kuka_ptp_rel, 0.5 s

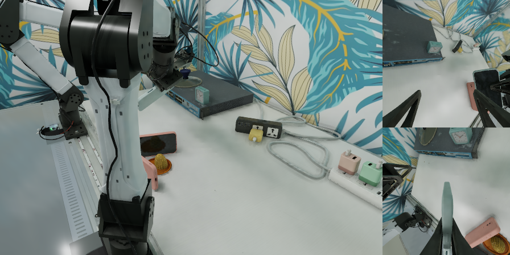R joints 51 91 77 -37 -12 40, 248 47 186, 21 60 -77, 31 -79 -53, 12. L joints 7 59 43 -28 41 -3, 294 230 191, 61 -58 -53, -33 -80 50, 93. Camera -59 -598 432, 48 74 -48, 84 -54 0

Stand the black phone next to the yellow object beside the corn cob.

R: PTP_REL {A1 -2.49, A2 0.15, A3 5.38, A4 -13.70, A5 0.05, A6 -8.71}
R: GRIP(0.0)
L: PTP_REL {A1 4.02, A2 13.92, A3 11.44, A4 -0.84, A5 -1.02, A6 9.05}
L: GRIP(88.1)
